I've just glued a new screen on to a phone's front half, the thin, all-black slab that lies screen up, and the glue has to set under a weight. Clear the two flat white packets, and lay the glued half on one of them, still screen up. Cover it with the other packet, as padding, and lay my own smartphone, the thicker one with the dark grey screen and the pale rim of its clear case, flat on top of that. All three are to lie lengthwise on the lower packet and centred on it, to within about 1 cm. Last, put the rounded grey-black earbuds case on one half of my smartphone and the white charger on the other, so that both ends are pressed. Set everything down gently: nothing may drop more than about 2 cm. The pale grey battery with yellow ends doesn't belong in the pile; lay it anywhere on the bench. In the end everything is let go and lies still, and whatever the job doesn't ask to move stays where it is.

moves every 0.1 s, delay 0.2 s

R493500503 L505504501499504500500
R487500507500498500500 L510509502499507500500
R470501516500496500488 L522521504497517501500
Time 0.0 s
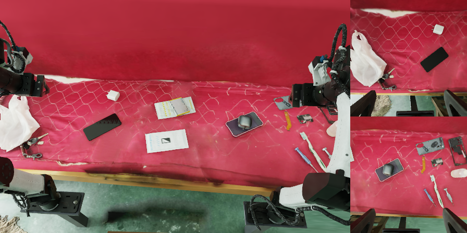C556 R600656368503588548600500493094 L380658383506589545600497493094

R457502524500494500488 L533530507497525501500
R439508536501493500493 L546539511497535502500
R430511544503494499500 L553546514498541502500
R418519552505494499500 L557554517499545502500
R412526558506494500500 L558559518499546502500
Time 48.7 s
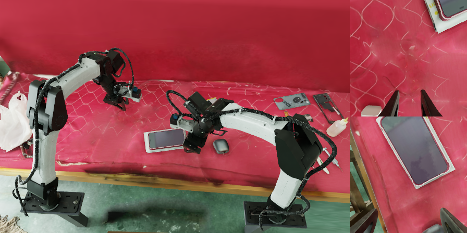C556 R517711359472595512553505585087 L453710395531595490477498403030

R574495506505565498500 L564497448502469499500
R560500507504551497500 L548499465503472498500
R549506505503539496500 L536499477504475498500
R536510505503526496500 L520496495505480497500
R528512505504517496500 L511495505506486497500
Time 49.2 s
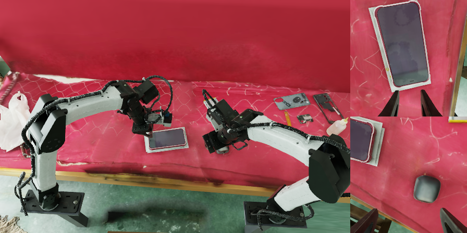C556 R538711359487595527594503533087 L476714369528596494500494400030

R521508507505511497500 L505493508506490497500
R516504511507508498500 L503492508506493497500
R513500511507507498500 L503491507506495497500
R512498510507506498500 L503489507506496497500
R512497509506506498500 L503488507506497497500
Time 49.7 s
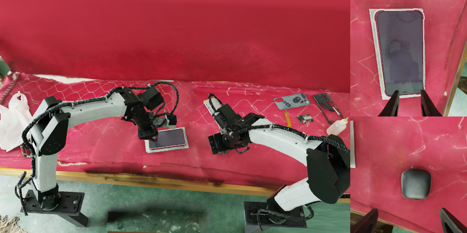C556 R543716358492596526597502524087 L478715368529596497509494401030

R513497508506506497500 L502488506506497498500
R513497507505506497500 L502488506506497498500
R513497506505506497500 L502488506506497498500
R513497506505506497500 L502488506505497498500
R513497506505506497500 L502488506505497498500
R513497506505506497500 L502489505505497497500
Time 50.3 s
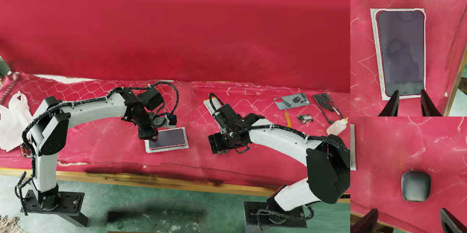C556 R543716359491596527597502524087 L478715369529596498510495401030

R513497506505506497500 L502489505505498497500
R512497506505505497500 L502489505505498497500
R508496505504504498500 L502490504504498498500
R504497504503502499500 L502492504504498498500
R502498502 L502492504504498498500
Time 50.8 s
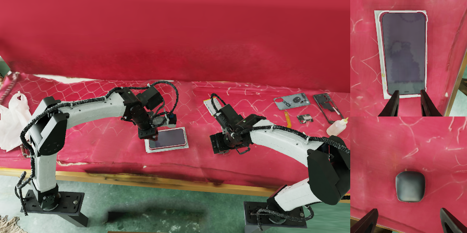C556 R545716360494595530598499520087 L478715369529596499511496401030

R502498502 L502492504504498498500
R502498501 L501492504504499498500
R501498501 L501492504504499499500
R501498501 L501493503503499499500
R501498501 L501494503
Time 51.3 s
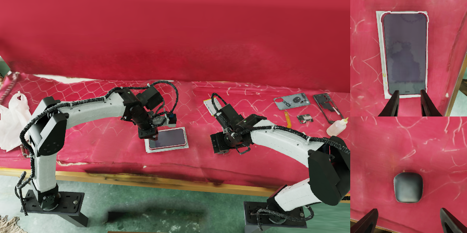C556 R546716360495595531598499520087 L478714370530595501511497401030

R501498501 L501494503
R501498501 L501494503
L502494502
L502494502
L502494502
L502494502
